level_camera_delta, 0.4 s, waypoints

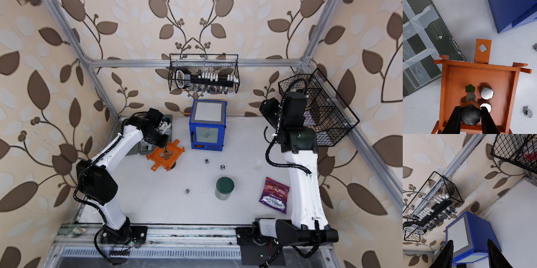R 250 457 501, 1 37 93, 68 68 -28, 40. L -208 715 512, 14 95 29, 91 -1 -41, 24. Camera 895, -1 78 63, 100 2 0

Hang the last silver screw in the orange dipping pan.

R500499501501500500499 L498504501500499502476
